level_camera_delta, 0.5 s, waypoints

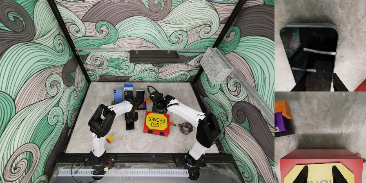R 170 765 442, 6 93 36, 99 0 -17, 41. L -40 863 396, -1 100 -2, 100 1 9, 43. Camera 894, 1 77 64, 100 -1 0

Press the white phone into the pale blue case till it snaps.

R500500500500500500499 L499499503502500500499
